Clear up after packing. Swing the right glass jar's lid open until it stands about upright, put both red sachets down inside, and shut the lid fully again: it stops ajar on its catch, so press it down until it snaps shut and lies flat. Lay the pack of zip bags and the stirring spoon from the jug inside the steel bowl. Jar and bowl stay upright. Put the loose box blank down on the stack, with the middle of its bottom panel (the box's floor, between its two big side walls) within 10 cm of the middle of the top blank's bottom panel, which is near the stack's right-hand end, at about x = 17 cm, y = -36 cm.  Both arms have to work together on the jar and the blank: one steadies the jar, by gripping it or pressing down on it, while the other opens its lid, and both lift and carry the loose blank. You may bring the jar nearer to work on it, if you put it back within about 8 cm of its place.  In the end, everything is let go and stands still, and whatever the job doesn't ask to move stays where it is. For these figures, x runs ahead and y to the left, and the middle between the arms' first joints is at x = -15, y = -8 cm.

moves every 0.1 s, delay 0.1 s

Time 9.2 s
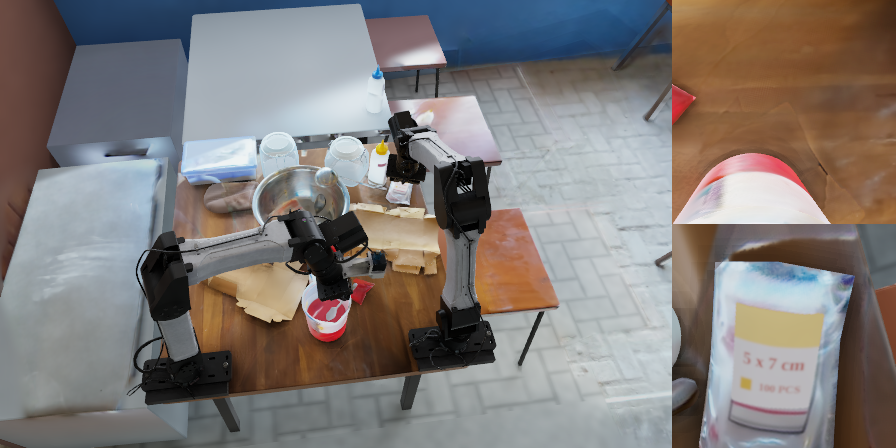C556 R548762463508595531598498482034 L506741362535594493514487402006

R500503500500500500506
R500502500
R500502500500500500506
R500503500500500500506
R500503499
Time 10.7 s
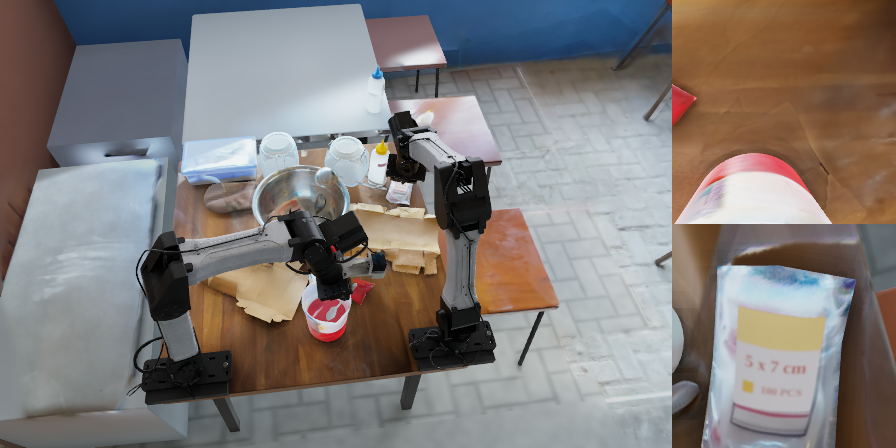C556 R548762464508595532598498482016 L506741362535594493514488402007

R500501499499500500506
hold
R500501499499500500506
R501501499499500500506
hold
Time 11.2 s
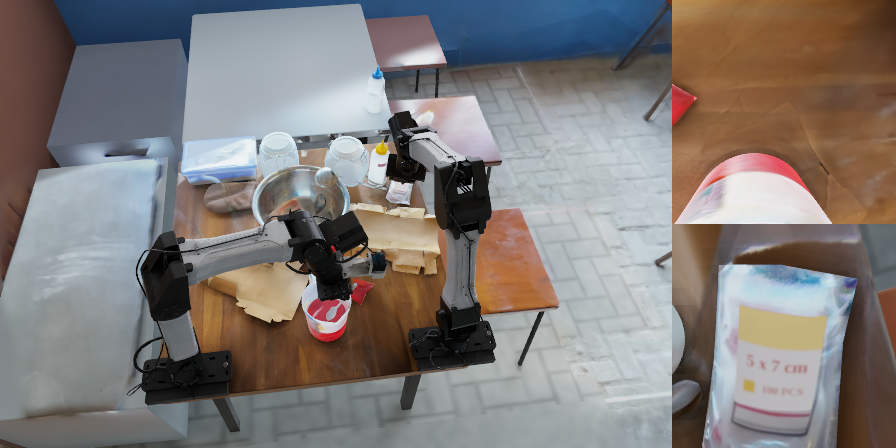C556 R548762464507595531598498482011 L506741362535594493514488402007

R500501500500500499506
hold
R500500501500500499506
R501500501500500499506
hold
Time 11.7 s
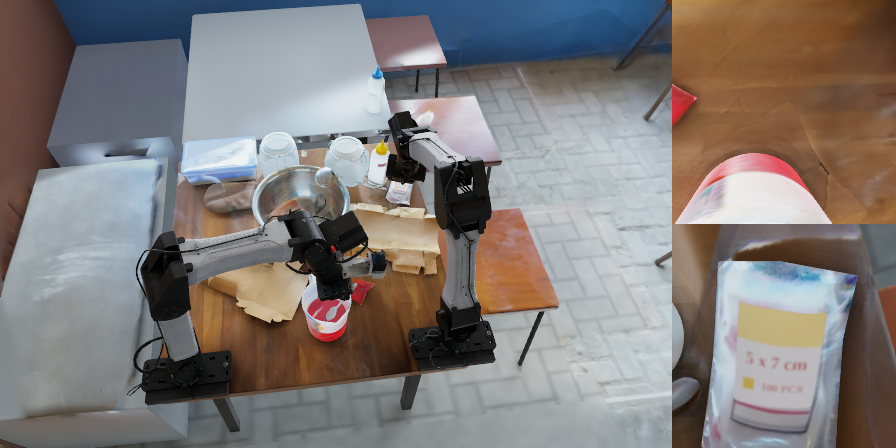C556 R548762463507595531598498482005 L506741362535594493514488402007

R500500501500500500506
hold
R500500501500500500506
R500500501500500500506
hold
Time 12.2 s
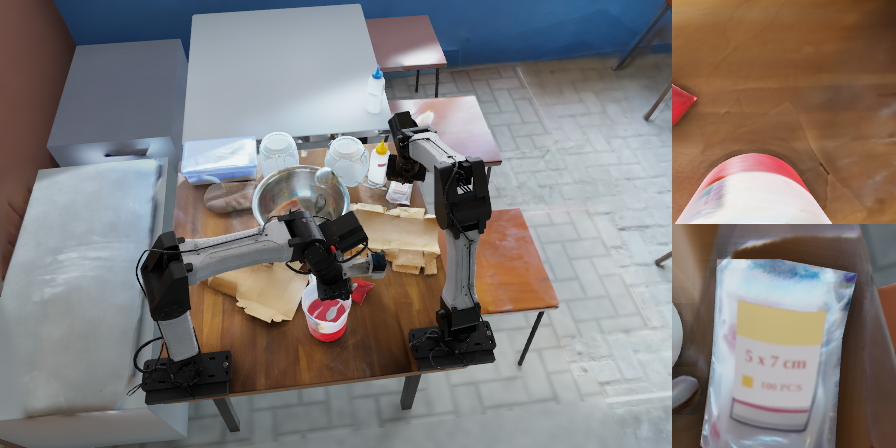C556 R548762463507595531598498482000 L506741362535594493514488402007

hold
R499501499499500500519 L498487501
R498503496498501500519 L497474501499500501500
R497504494497501500532 L495457502499501502500
R496505492496501501521 L492450502498501505500
R496505491496502501532 L489463501496501507500
R495505491496502502522 L487481499495501510500
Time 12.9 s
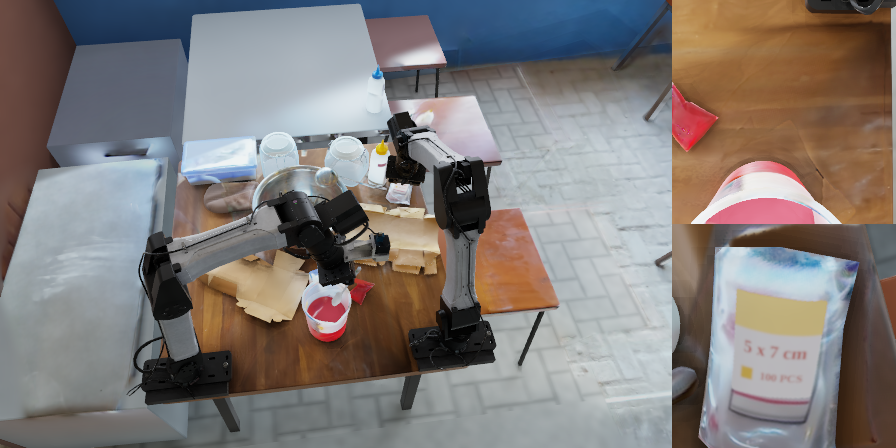C556 R548763462508596528598497482043 L508723364541591496513490401007

R495506492495502502536 L485502496494501512500
R494507491495502503526 L488510495494501510500
R494513493495502503519 L491512495495501508500
R494518493496502503507 L494511497496500506500
R495527497497501502500 L497510498496500505500
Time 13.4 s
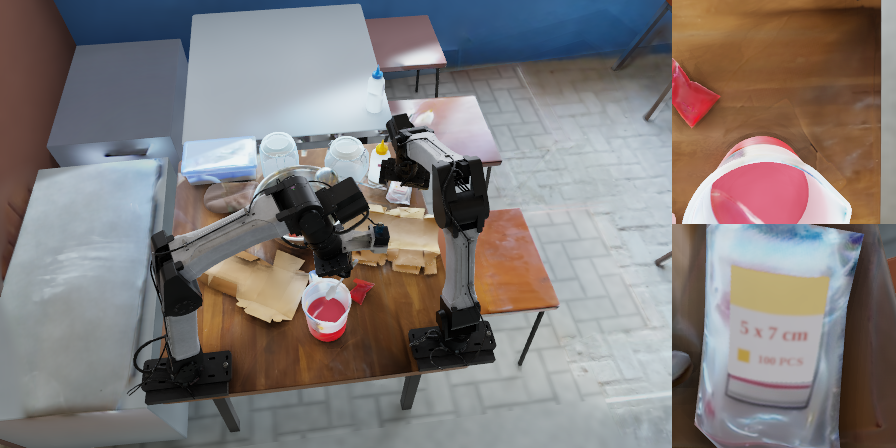C556 R547765460508597524598497481088 L506718364535593494513489401007

R496534500 L498509499497500504500
R497536501 L499508499497500503500
R497533502 L500504499
R498525503
R498521504
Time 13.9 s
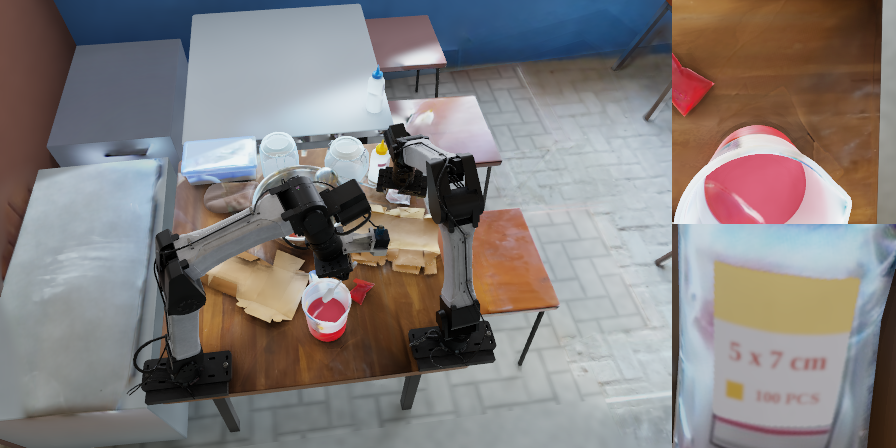C556 R547774460508597521598496481090 L505721364532594492513487402007

R499516501
R499512498
R499509496499501502495
R499508496499501502495
R499508495499501502491
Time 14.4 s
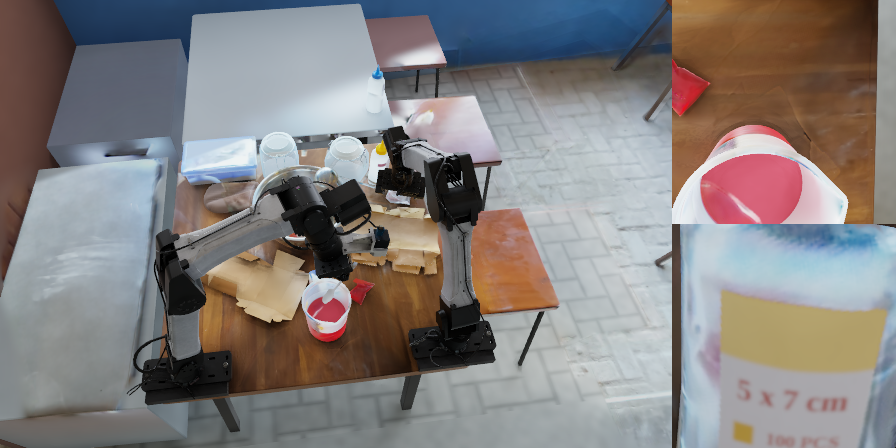C556 R547778462508597523598497481088 L505721364532594491513486402007

R499508495499501502491
R499506495499501501491
R499503498499501501491
R500502498499501500491
R502502498499500500491
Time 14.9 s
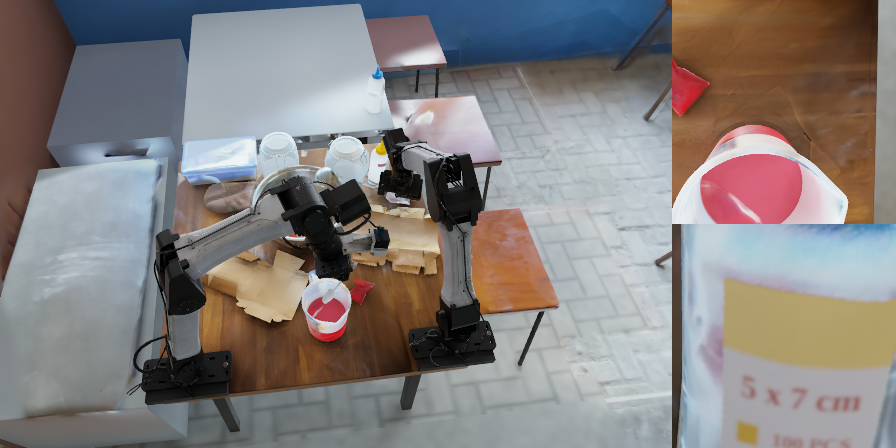C556 R546779462506597523598499481072 L505721364532594491513486402007

R501502498499500500491
R501502498499500500491
R501502498499500500495
R501502497499500500495
R507501496499499500495
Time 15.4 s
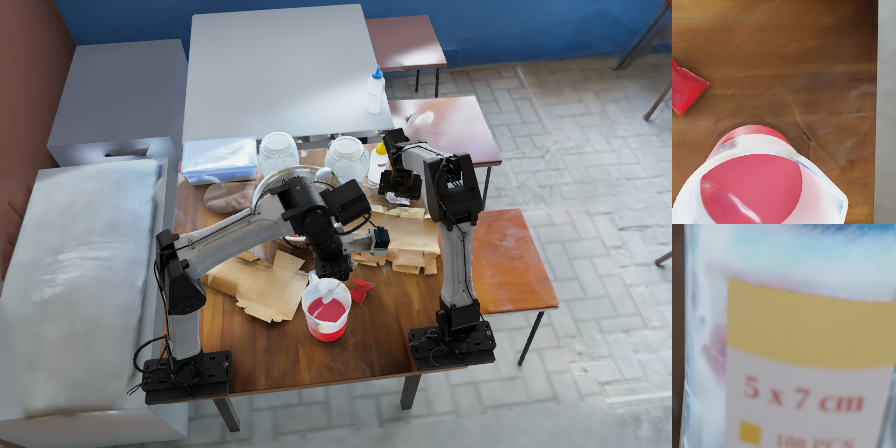C556 R546779462506597523598499481070 L505721364532594491513486402007

R513501493499498499506
R518500492
R523499490498497499500
R520500492498498499500
R514500492498498498500
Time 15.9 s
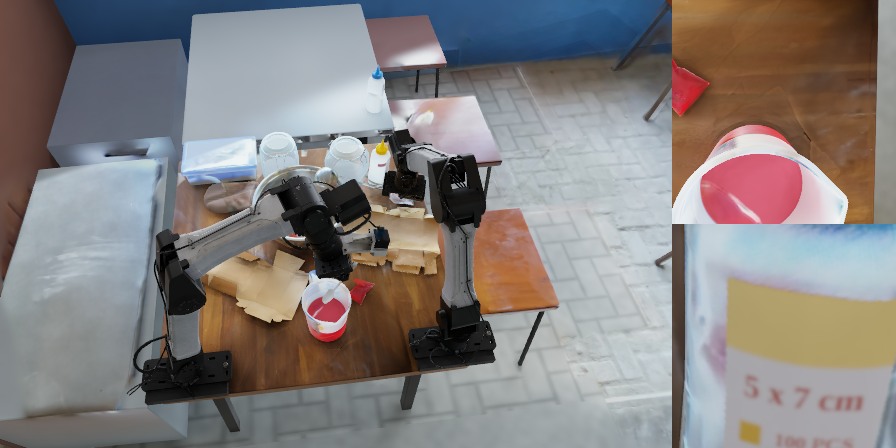C556 R549779461505597524598500482070 L505721364532594491513486402007

R507500493498498499500
R505499494498499499500
R505499494497499499500
R505499494497499499500
R504499494
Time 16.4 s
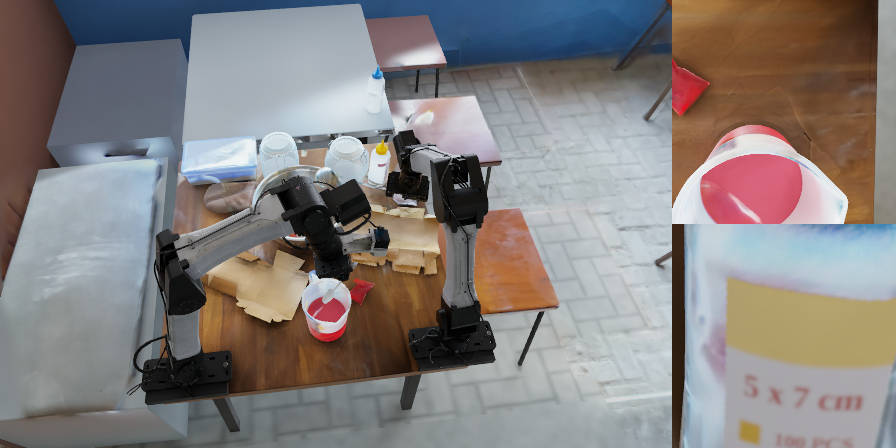C556 R551779461504597525598500482070 L505721364532594491513486402007

R504499495
R503499495
R503499495
R502499496
R501499497
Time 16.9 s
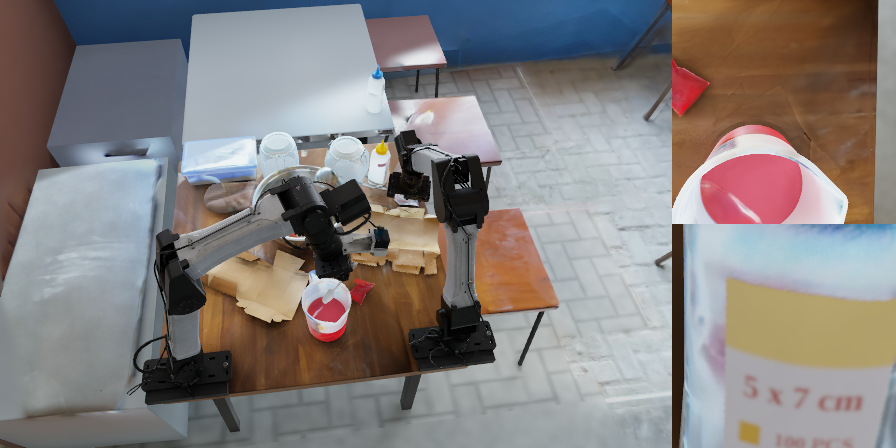C556 R552779460505597524599499484070 L505721364532594491513486402007

R499499498
hold
hold
hold
hold
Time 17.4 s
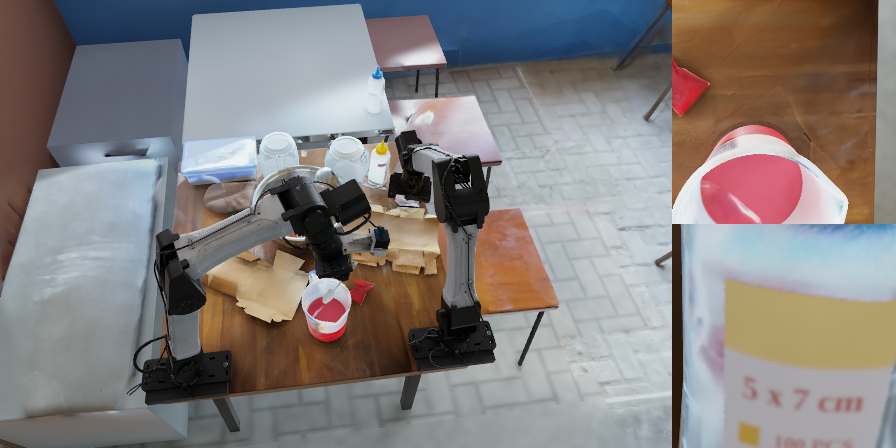C556 R552779459505597522599499483070 L505721364532594491513486402007

hold
hold
R500499502501500499514
R500499502501500499513
R500500502501500500509
R498500504
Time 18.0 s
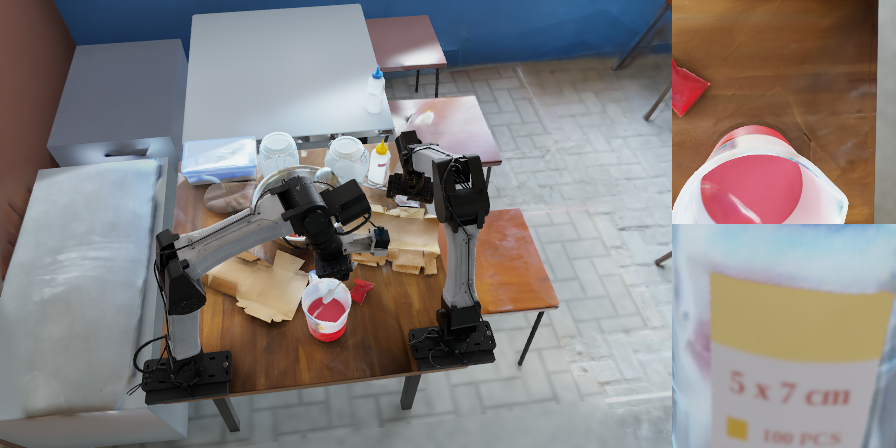C556 R553779459506598521598498482082 L505721364532594491513486402007

R498500504
R498500504
R499499510505500499500
R501497515509501498500
R502498520512502497500
R503498525515502496500
R504499527515503495500
R504500527515503495500
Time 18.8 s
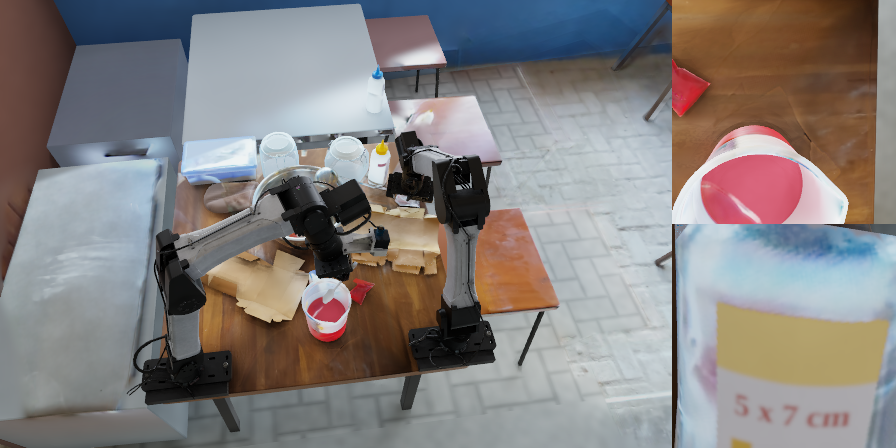C556 R553779461508596528598498481083 L505721364532594491513486402007

R504501521512503496500
R503501516509502497500
R502501511506502497495
R502501509504501498495
R502502507503501498491
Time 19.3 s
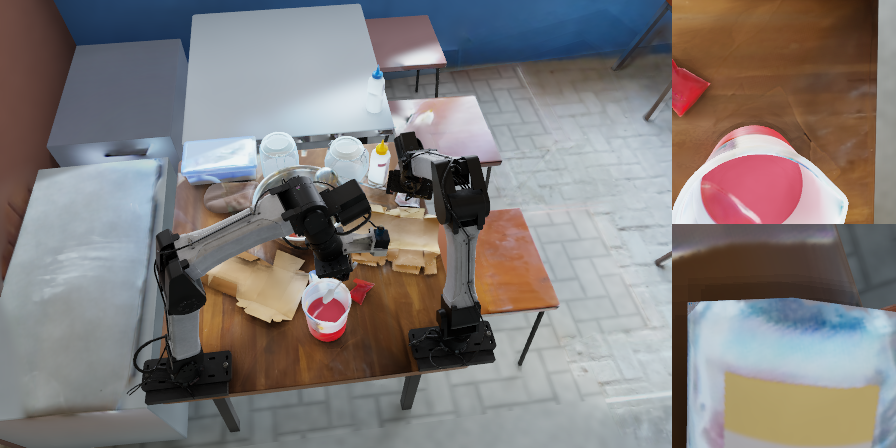C556 R554778465510593536598497480081 L505721364532594491513486402007

R502502507503501498491
R502502507502501499491
R501502505502501499491
R500502504501500500491
R500502502500500500491
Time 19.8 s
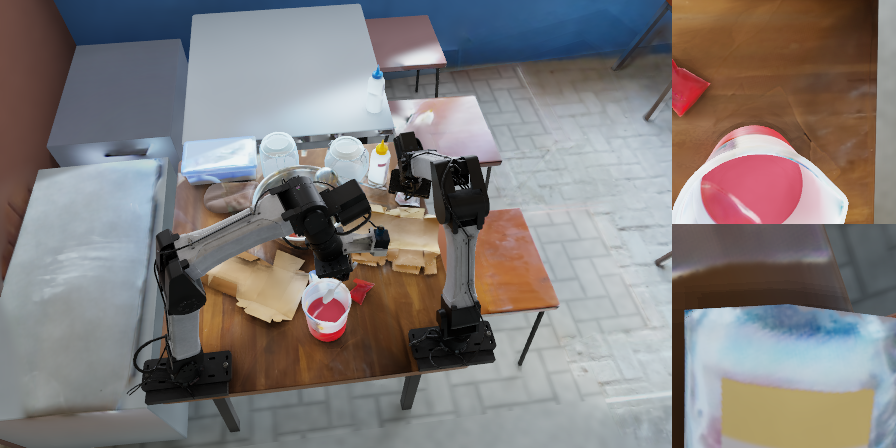C556 R554778467512592538598496479068 L505721364532594491513486402007

R500502501500500500495
R500502501500500500495
R500493501500500500495
R500484500499500500506
R499473499
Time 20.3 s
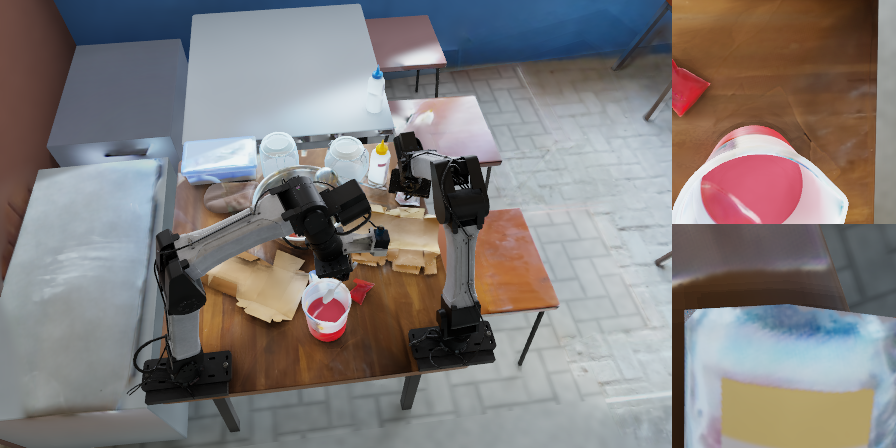C556 R554778467513591539598496479067 L505721364532594491513486402007

R499462498
R497444495
R496427492
R495417490504500501500
R495413491506500502500
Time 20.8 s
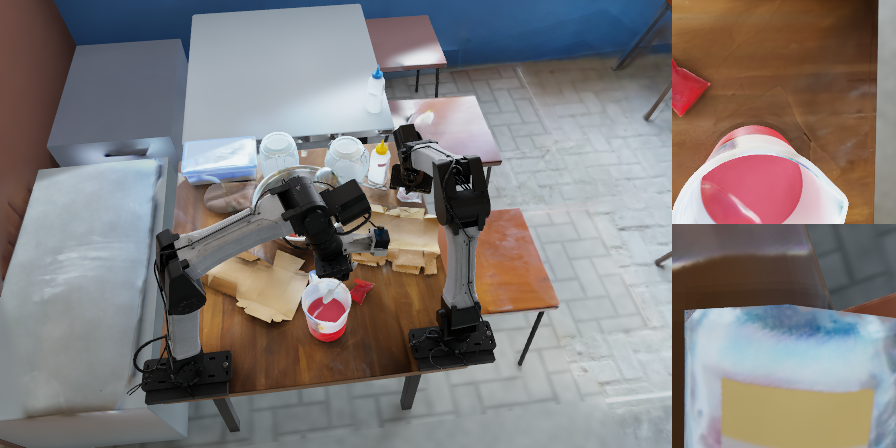C556 R554770465514593534597493479067 L505721364532594491513486402007

R496429489504500502500
R498447487
R499464488
R499472491
R498473495504500501500
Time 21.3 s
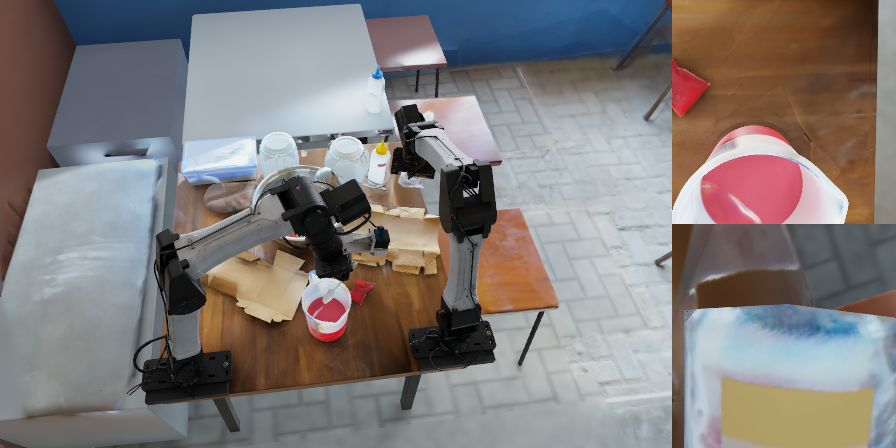C556 R554755464514593535597494479067 L505721364532594491513486402007

R497472498505500502500
R497472500506500502500
R497471500506500502500
R497473501506499502500
R498479501505499502500
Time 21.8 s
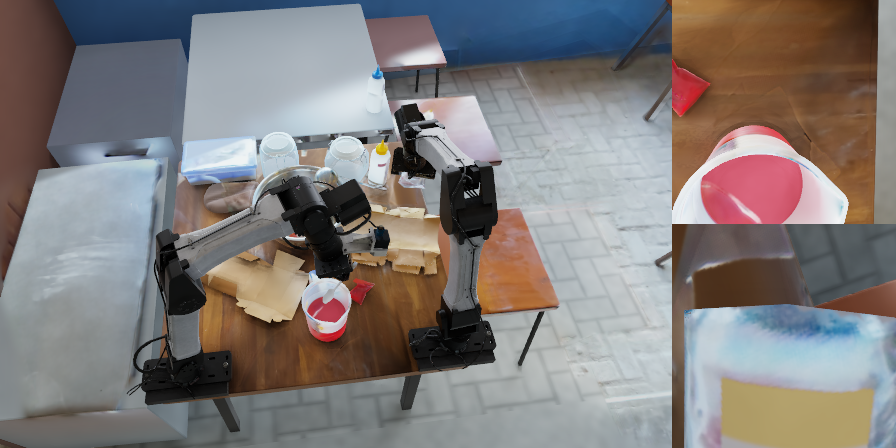C556 R553752462514593535597494478067 L505721364532594491513486402007

R499490500
hold
R499505499
R499505500
R499505500
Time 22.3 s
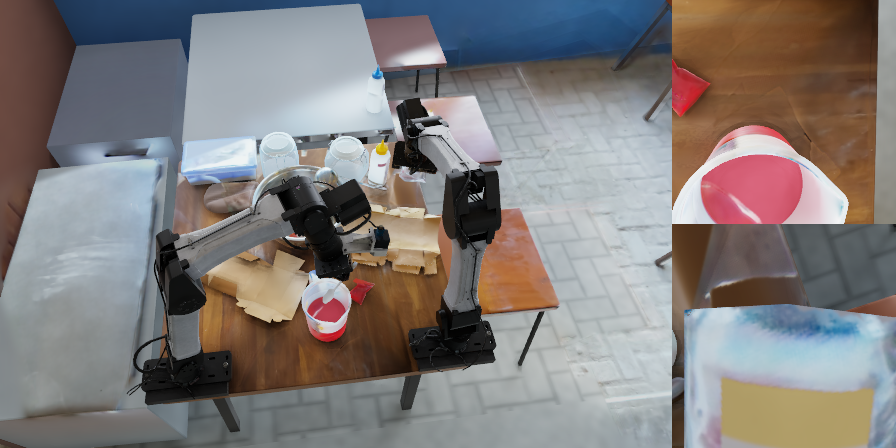C556 R553746462513591539598496478067 L505721364532594491513486402007

R499505500
R499505500
R499505500
R500505500
R500505500
R500504501
R491499497499496499500 L492500505502500501500
R481493494499492500500 L485500509503501501500
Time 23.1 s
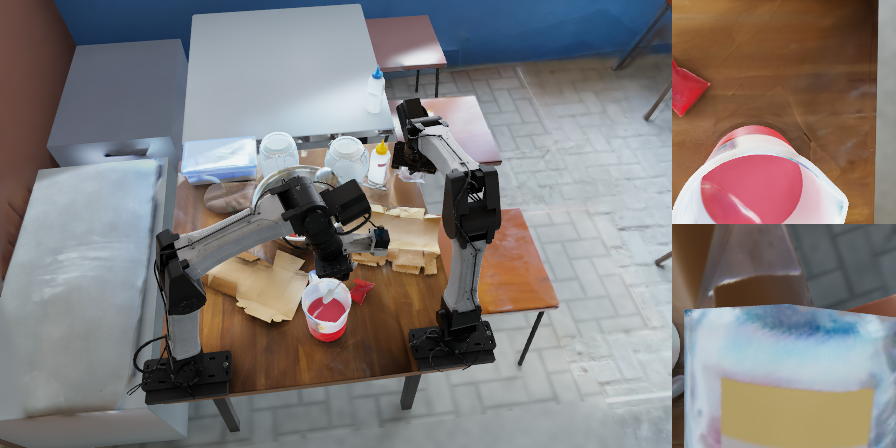C556 R553747462512591539598496479067 L505721364532594491513486402007

R459482487500484500500 L469501518507502503500
R442472481501477501500 L455500524511504505500
R429470476502472502500 L444496529515509506500
R425470473502470502500 L439495531518513508500
R425477471503470502500 L435501532519519513500
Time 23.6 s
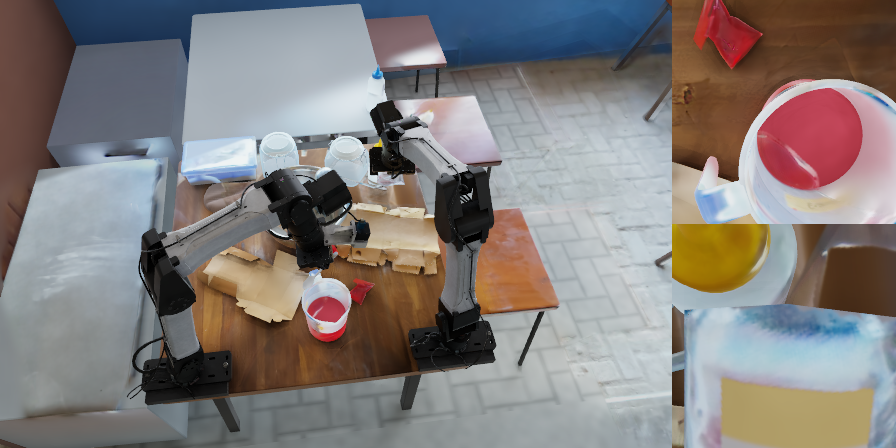C556 R533745457502592538600496504067 L492723374526597499512496401007

R426483472503471503500 L434507532519523518500
R426491472503471503500 L434510532517524521500
R425494475503471503500 L434510532515524523500
R422499478503471504500 L436508531511521521500
R420504479503471503500 L438507529509517520500
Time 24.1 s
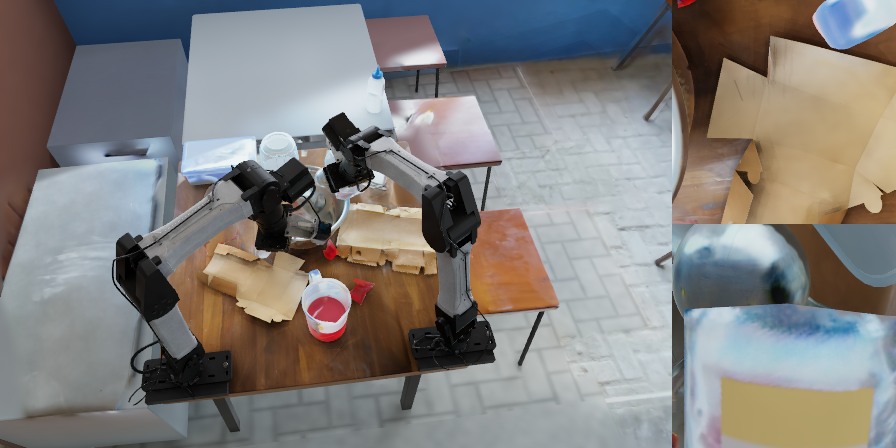C556 R501742443485592536590497543067 L469727388507599514490515402007

R428516482502473503500 L447505524506512516500
R435523485502475503500 L455504520505509513500
R455536495502484503500 L468501514503507510500
R469545503503491503500 L476499509502505507500
R481546508503496504500 L485497503502504504500
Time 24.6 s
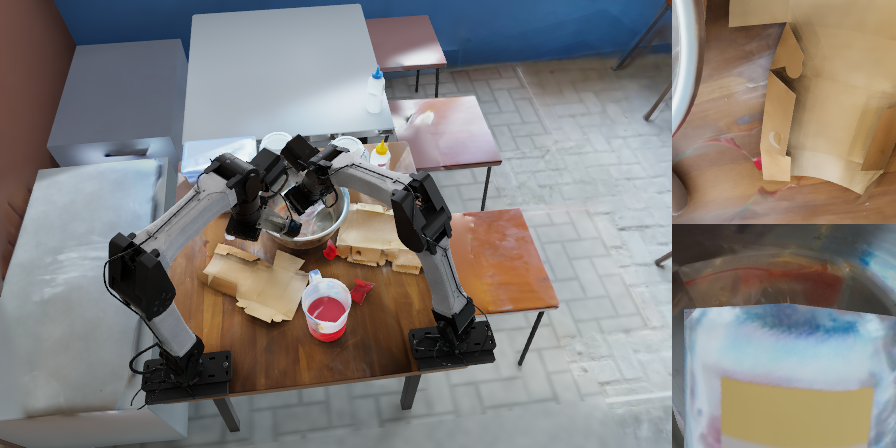C556 R477753435475592530572498569067 L451731399492598519477517404007

R488546507502498503500 L491498499501503503500
R490536507502499504500 L495498496
R491527506503500504500 L496498495
R493520505503500504500 L496498495
R494518505502500503500 L496498495
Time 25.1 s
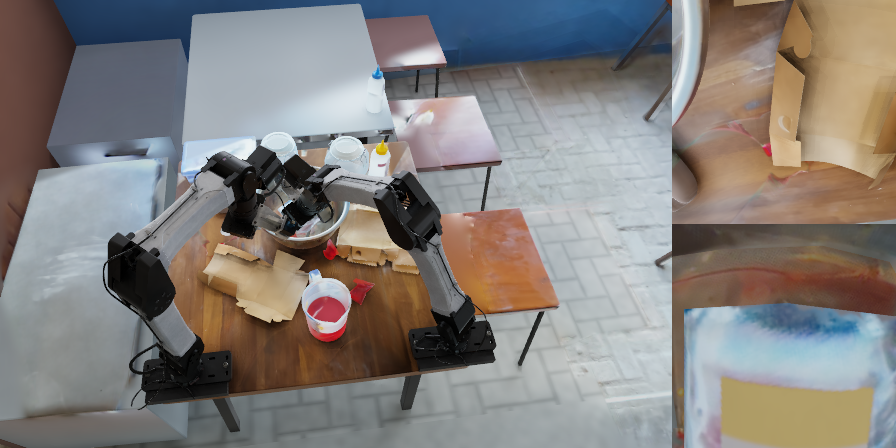C556 R474769437474592530571498570067 L449731400490597520475517405007

R496513503 L496498495
R497509502 L497497496
R499505500501500501521 L498498497
R499504500501500501521 L499499497
R500504499500500501513 L499500498
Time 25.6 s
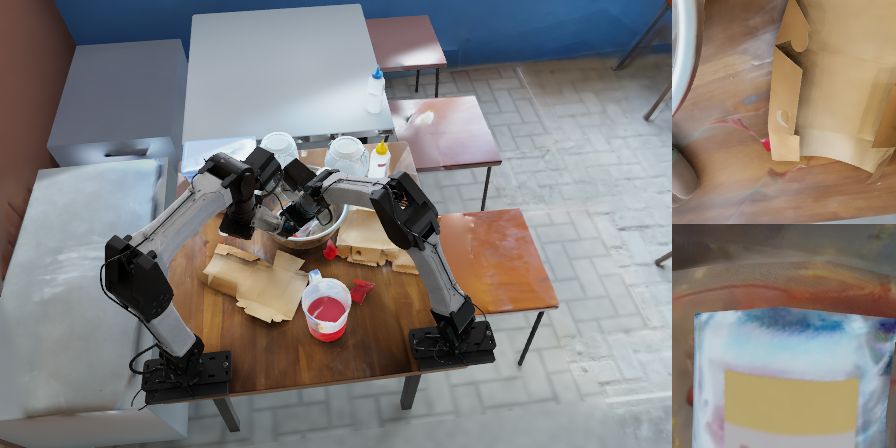C556 R473772438472591531571498570081 L448730400490597521474518405007

R500504499
R500503499
hold
hold
hold
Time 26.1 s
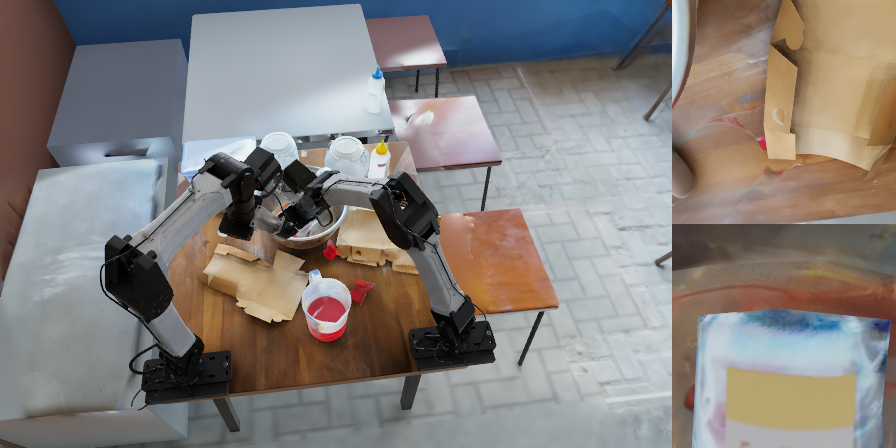C556 R473773438471590531571498570087 L448730399489597520474517405007

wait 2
R502489499
R502478498
R504456496
R504433496
R507413493502500502500
R514404487503500503500
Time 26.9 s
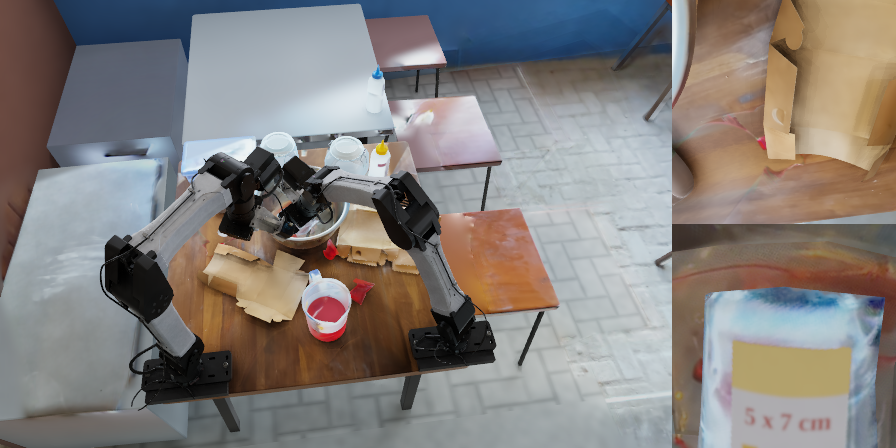C556 R474767436473592529571498571087 L448730399489597520474517405007

R533420470502502500495
R549440455500503496495
R562462444499504492491
R567476441499505490491
R567482441500505489491
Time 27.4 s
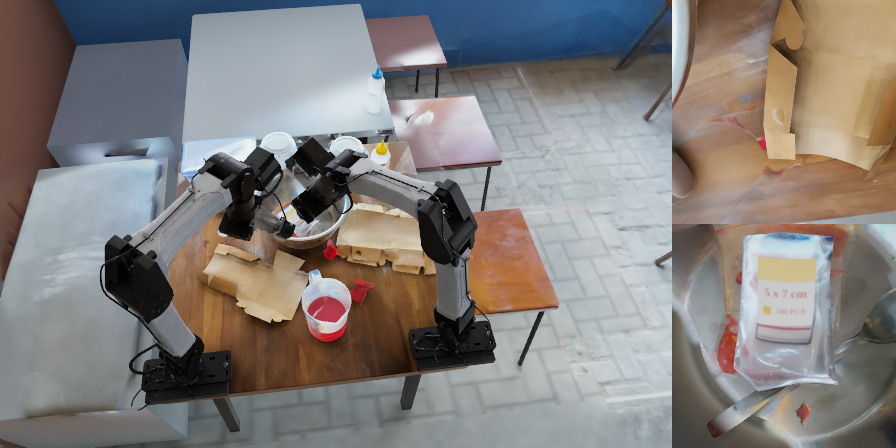C556 R487743423473591531571498570079 L448730399489597520474517405007

R565482442502505489491
R561482439503502489491 L509502508501502500500
R559484437504499488491 L517503515501504501500
R555488434505494489491 L534506531503509504500
R553491433505489489491 L548510545505513506500
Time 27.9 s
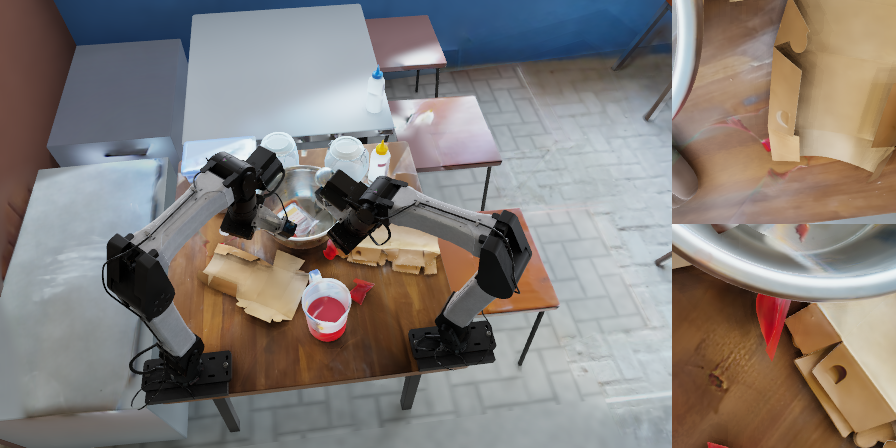C556 R506738400481593531570490571064 L448730400489597520473517405007

R546494440505486490491 L557513554507517508500
R541495448505484492491 L559514557509518510500
R533497464505488493491 L558512558510517510500
R527498475504491494491 L558512558510516510500
R520497491504497495493 L549521548507512510500
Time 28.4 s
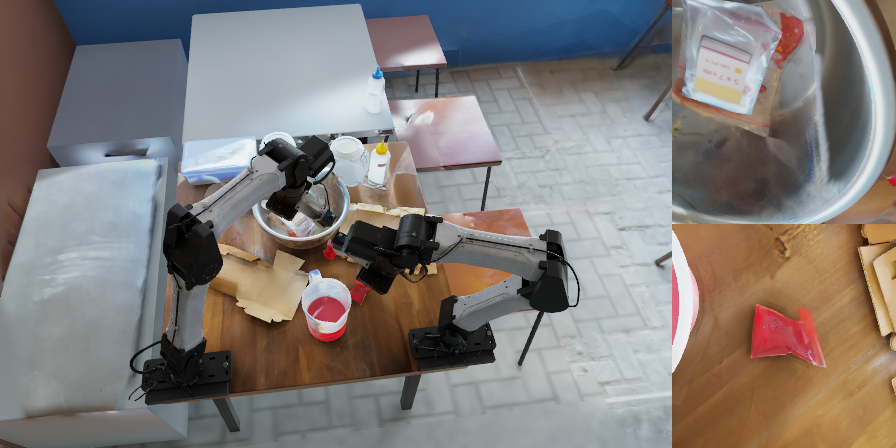C556 R519736373480593530547483586046 L473735421486594531452521415007

R515498499504500496500 L539532537504509510500
R513498504504502497500 L522546518498506510500
R511497504503502498500 L513554506496504509500
R510496504503502498500 L507553500495502507500
R510496504503502499500 L507551500496501506500
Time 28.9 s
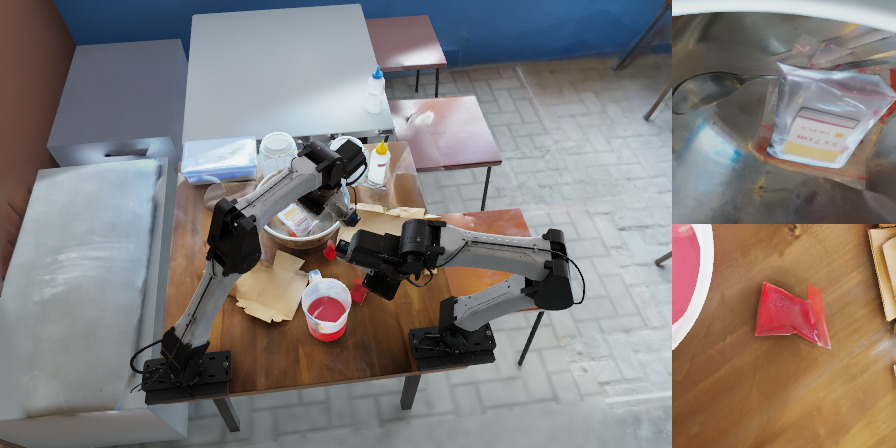C556 R521737370482594530544481588041 L486748431480592534442517420007

R508496503503502499500 L508546502498501504500
R505497502 L506541502
R503499501 L504535502
L504530503
L505522504
